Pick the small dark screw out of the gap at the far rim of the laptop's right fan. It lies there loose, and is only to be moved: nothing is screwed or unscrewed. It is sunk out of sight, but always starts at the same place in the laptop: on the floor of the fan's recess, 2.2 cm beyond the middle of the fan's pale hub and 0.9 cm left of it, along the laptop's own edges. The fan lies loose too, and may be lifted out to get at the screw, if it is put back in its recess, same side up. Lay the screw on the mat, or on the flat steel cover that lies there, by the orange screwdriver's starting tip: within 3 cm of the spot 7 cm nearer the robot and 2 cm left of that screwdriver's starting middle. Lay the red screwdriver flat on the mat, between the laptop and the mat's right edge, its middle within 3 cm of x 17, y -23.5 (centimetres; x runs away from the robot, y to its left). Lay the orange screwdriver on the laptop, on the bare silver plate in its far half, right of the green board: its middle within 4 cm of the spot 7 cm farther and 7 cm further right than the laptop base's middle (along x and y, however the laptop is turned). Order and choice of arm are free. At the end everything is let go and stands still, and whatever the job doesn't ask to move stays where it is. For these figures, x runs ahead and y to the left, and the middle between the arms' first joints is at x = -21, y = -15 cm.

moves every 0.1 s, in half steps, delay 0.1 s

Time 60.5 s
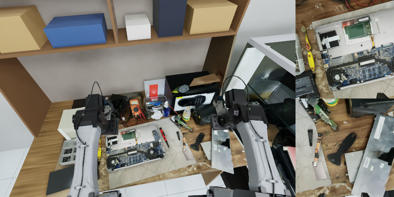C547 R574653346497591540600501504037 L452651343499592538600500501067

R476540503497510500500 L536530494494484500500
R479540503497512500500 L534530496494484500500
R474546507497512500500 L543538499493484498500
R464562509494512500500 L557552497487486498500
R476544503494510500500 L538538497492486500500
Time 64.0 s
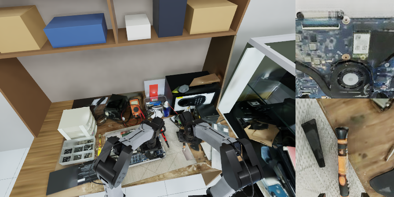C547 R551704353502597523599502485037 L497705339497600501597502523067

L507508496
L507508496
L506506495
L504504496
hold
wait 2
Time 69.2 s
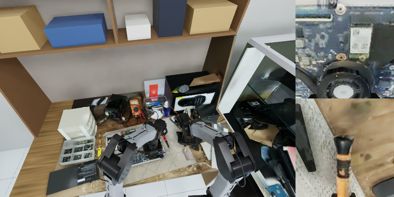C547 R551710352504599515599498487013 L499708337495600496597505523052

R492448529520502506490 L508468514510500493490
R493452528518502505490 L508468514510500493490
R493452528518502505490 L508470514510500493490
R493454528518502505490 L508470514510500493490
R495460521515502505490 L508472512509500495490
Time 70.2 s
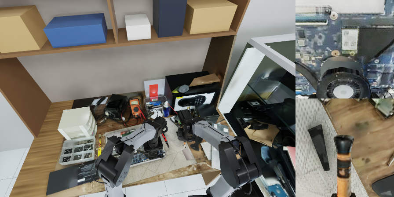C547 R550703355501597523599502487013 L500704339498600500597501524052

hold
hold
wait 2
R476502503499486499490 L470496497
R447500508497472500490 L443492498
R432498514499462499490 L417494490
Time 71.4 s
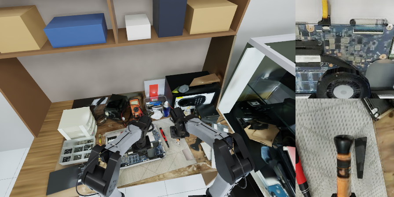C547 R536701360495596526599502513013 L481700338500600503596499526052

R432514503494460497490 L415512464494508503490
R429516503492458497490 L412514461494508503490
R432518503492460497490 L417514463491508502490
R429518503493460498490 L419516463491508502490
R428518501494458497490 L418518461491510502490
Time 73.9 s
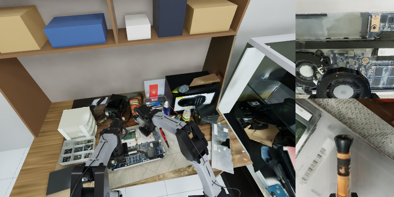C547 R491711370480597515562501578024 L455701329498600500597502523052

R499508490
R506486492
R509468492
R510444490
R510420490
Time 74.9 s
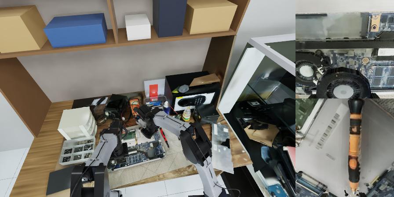C547 R495704360485599507567505574032 L455701329498600500597502523052

R514482444492552491481
R515484448492554491491
R515480451495556491500
R513478458496554493500
R511478465499550493500
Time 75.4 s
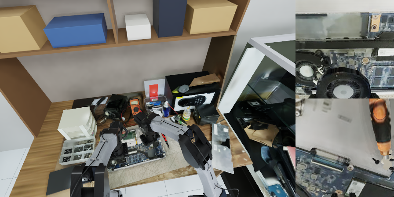C547 R496707348493600499584506554014 L455701329498600500597502523052

R511478471500544494500
R511480482503536497500
R509482489504530499500
R509482495504524499500
R506482497504520499500
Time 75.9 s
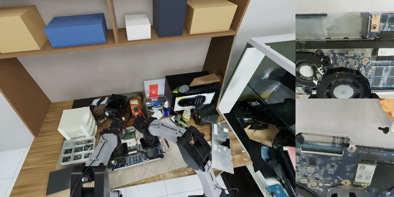C547 R497710341498600494594504534014 L455701329498600500597502523052

R504484499504518499500
R504490496504516499500
R506492495503514497500
R504490499504510499500
R501486504506508500500
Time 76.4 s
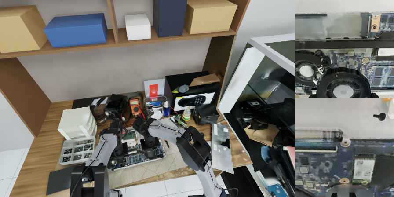C547 R497711340499600494596503527014 L455701329498600500597502523052

R504486504506506500500
R503486506506506500500
R503484506506504500500
R503484506506504500500
R503484506506504500500
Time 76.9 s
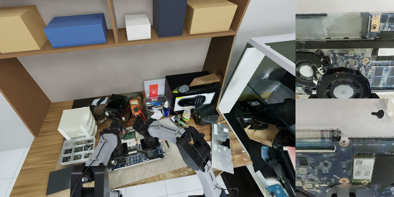C547 R497711340499600493597502526014 L455701329498600500597502523052

R503484506
R501484504
R500488503
R501494501
hold
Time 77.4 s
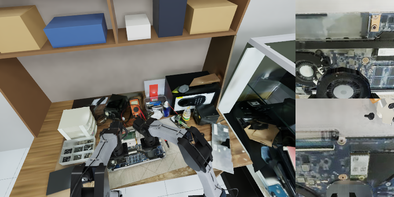C547 R497709340499600496597502524014 L455701329498600500597502523052

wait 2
R499502496499498501500
R497506494499496501500
R497508494
R494508497
R494508500
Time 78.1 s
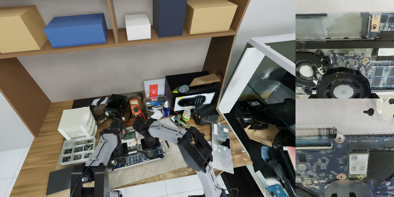C547 R498710340500600496597501524014 L455701329498600500597502523052

R493508501
R494508500
R494506500
R496506498
R496506498
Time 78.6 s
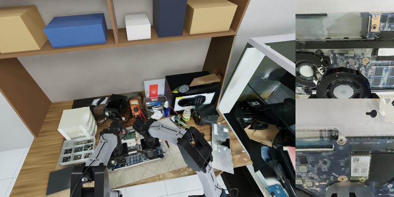C547 R497710340499600496597502525014 L455701329498600500597502523052

R494506500
R496506498
R497506500
R499506499
R499506499
R500506497
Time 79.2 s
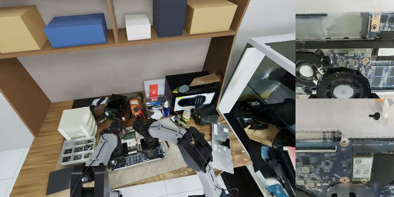C547 R497710340499600497597502526014 L455701329498600500597502523052

R501506499
R501506499
R501504499
R501504499
R501504499
R501504499
R499508499
R499512499
R499512499
R500510497
R500506506504500499500
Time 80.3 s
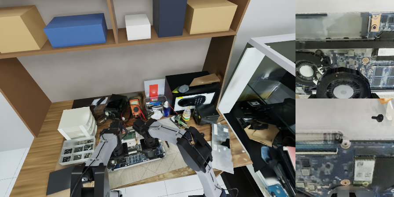C547 R497711340498600497597502526014 L455701329498600500597502523052

R499504514507500499500
R501504518509500498500
R503502521510500496500
R505502517507500496500
R505500512504500496500
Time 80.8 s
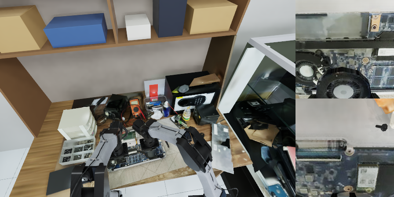C547 R496712341497600499597503526014 L455701329498600500597502523052

R507502510504500496500
R505502512504500496500
R507504510504500496500
R507506510504500496500
R508508509504500496500
R510512507504500496500
R508510509504500496500
R508510509504500496500
R508508509504500496500
R508508509504500496500
R508508509504500496500
R508510509504500496500
R510508507504500496500
R508510506504500496500
R508508506504500496500
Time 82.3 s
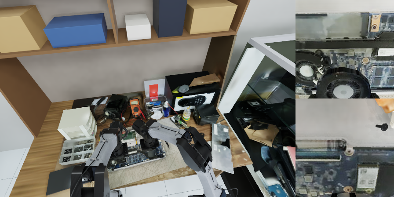C547 R496712341497600499597503526014 L455701329498600500597502523052

R510508507504500496500
R510510507504500496500
R510510507504500496500
R507508507503500494500
R504506504503500494500
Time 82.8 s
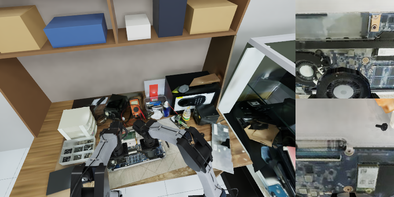C547 R496712341497600499596503526014 L455701329498600500597502523052

R500502503503500494500
R500502503503500494487
R500502503503502497487
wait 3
R500498503
R500494503
R500486503
R500480503
R498470504
R497458506
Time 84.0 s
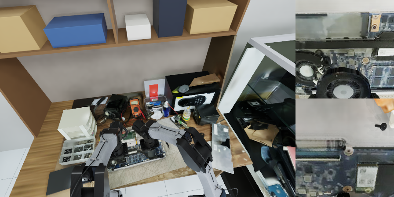C547 R496712341498600500596502527003 L455701329498600500597502523052

R493446510
R488436514507502505498
R488444514507502505498
R487452515508502506498
R488460511508502506498
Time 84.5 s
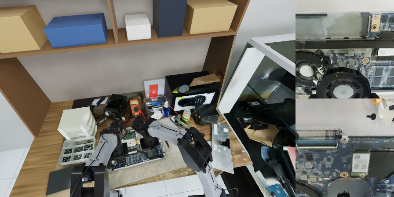C547 R497708341500600498596500527003 L455701329498600500597502523052

R490464510507502505498
R491464511507502505498
R491464511508502506498
R491470511508502506498
R495476507506502503498
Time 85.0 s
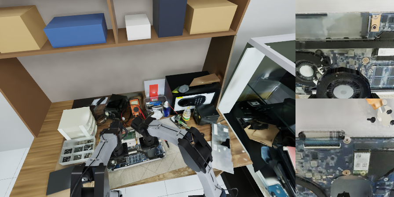C547 R496706341500600499596500526003 L455701329498600500597502523052

R496480504
R497486503
R500494500
hold
hold
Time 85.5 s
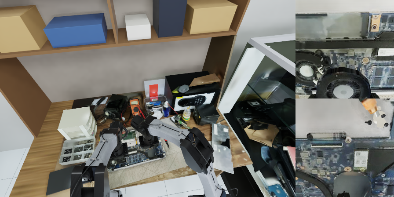C547 R495703342499600502597501526003 L455701329498600500597502523052

hold
R530498497
R560494494
R563496491
R572504499 L520500504
R582518498 L541500509
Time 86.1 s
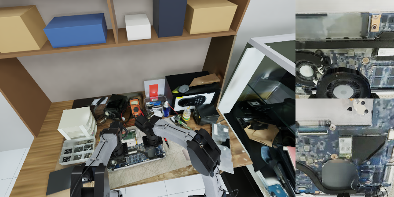C547 R502700341497600503597502525003 L455701329498600500597502523052

R599524493494496497498 L555500512
R601522494496496498498 L567498520
R598520491496494498498 L577494527
R595522488494494500498 L584488534507496499490
R594526487494494500498 L586486537509494498490
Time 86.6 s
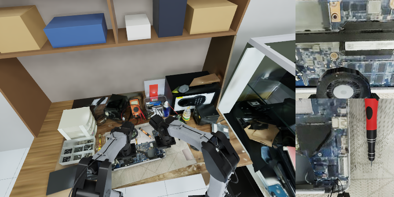C547 R519701340498600503597501524003 L467703328497600496598504520052

R594528487494494500498 L588488539509492498490
R591528484493492498498 L589488537509492498490
R580538483492492500498 L592488538509492495490
R564548484493492501498 L589488537509494495490
R552552482493492501498 L584490534509494495490
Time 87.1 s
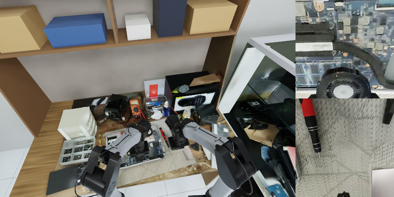C547 R536703340498600504597501523003 L483704332496600496598505520052

R540544482492492500498 L568490530507494496490
R526538484492494500498 L556498525507496496490
R515536486493494501498 L546504523506496495490
R511536485493496501498 L540508520506498495490
R512536483492498500498 L537506520506500495490
